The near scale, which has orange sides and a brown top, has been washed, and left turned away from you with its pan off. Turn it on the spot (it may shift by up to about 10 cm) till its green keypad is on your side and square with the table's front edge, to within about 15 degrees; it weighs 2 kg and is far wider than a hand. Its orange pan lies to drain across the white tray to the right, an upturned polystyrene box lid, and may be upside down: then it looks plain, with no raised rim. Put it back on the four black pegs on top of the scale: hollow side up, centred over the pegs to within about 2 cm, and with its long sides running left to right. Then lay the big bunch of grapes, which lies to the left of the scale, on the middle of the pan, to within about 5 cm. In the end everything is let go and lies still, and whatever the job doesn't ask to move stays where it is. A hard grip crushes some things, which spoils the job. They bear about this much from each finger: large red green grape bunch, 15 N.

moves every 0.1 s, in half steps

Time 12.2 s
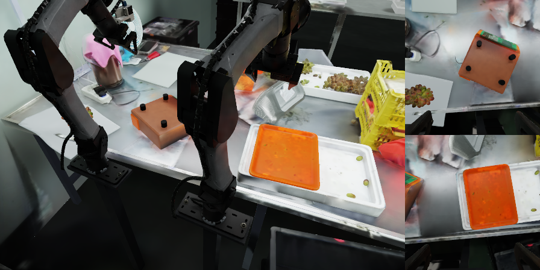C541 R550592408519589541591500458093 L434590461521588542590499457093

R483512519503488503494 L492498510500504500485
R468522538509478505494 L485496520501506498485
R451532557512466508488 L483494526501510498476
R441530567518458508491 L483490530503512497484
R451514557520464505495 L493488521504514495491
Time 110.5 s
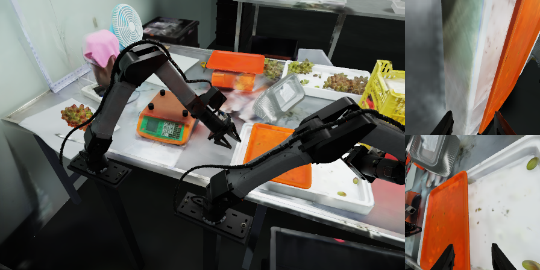C541 R613650393479557579572563473043 L534669428572563472564423492047

R471548528493502546500 L545372516512506458500
R473550523493502540500 L538382513510506463500
R481556523494500536500 L535386514510506463500
R483552519494500530500 L532394513511506468500
R483548518495500526500 L523418514510504476500
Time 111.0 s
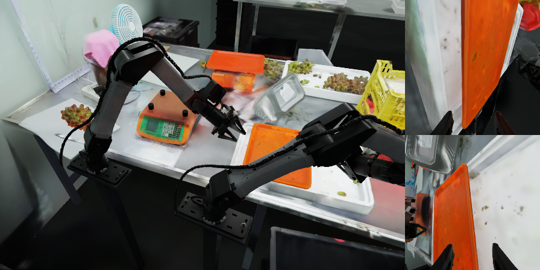C541 R610656398470556577561574470044 L538658429579554472553416488047

R485540514497500522500 L515448512507500486500
R487540513497500520500 L509476510504500493500
R487544513497500520500 L502496505
R485544514497498520500
R487542514498498518500 L499504502
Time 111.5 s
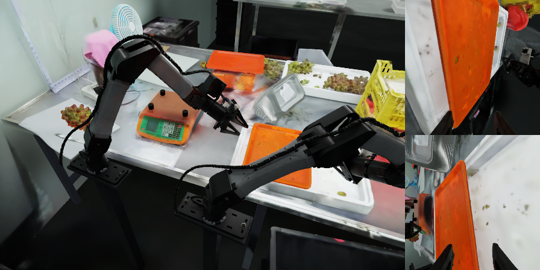C541 R609659399467555577556577469044 L539653430582551473549414486047

R487540514498498518500 L499504502
R488536511499500516500 L500504500
R489530509499500515500 L500504500
R489528507500500513500 L498506499
R490526505500500513500 L498506499
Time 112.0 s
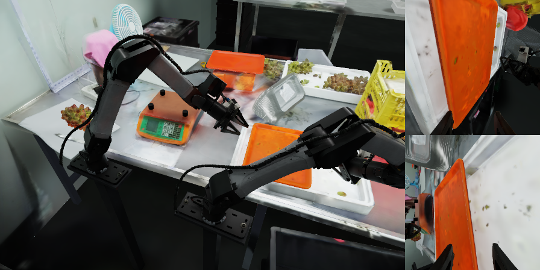C541 R609660400465555576555578469044 L540653430582550473548414486048

R490526505500500513500 L498506499
R490526505500500513500 L498506499
R492524506501500511500 L498506499
R494512504500500506500 L498506499
R499500504 L500504500
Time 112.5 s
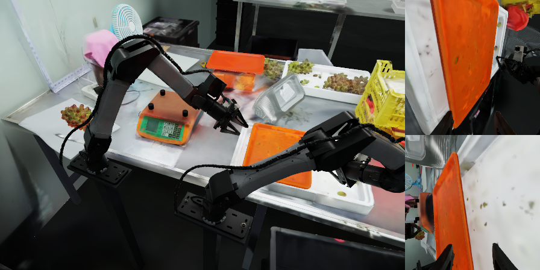C541 R607664400462553576550581468044 L539653430582551473549414486048

R501492503 L500504500
R504494501 L500504500
R502494501
R502494501
R502494501
R502496501
R502496501
R502496501
hold
R483500507
R463506515
R452508524
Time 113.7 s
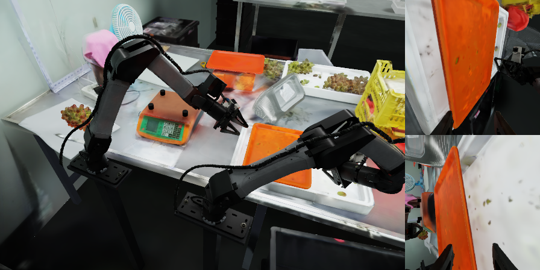C541 R602666401460552576546583468045 L539653430582551473549414486048

R462504529503500492500
R485504533503500486500
R495508532503502486500
R500514532502502488500
R498514531503502491500
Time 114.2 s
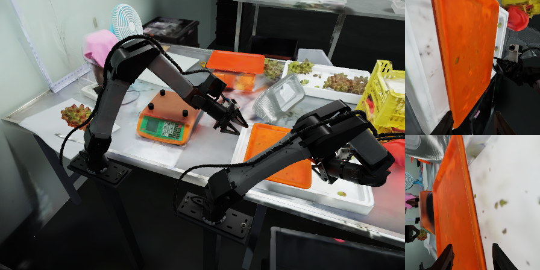C541 R596669407460552575547582468045 L539653430582551473549414486048

R497512533503502491500
R497512533503502492500
R503504522503502491500
R510496514503502491500
R511490504503502492460
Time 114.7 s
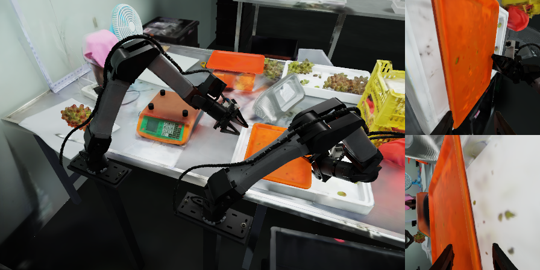C541 R594672412460552575548582468035 L539653430582551473549414486048

R510488501503502492460
R508488501503502492475
R508502494494500492495
R507506492492500491500
R509506492492500493500
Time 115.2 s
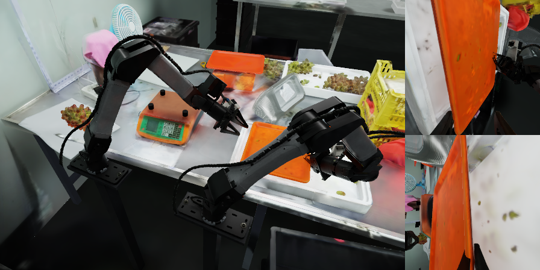C541 R594670413461549578548583471005 L539653430582551473549414486048

R509498492501496498496
R510490495511494506496
R508480496521490513496
R497480497531488527496
R479476495529490538496
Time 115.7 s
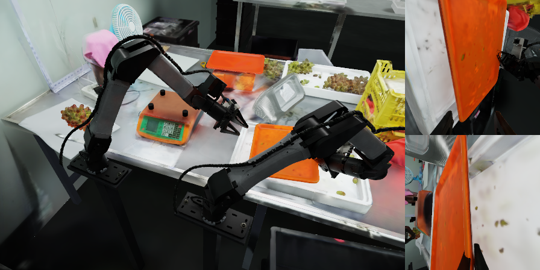C541 R600668413460550576556580477005 L539653430582551473549414486048

R467462497530494542496
R465432503525500538496
R475412506520504534496
R478402509517514531496
R485410512516516529497
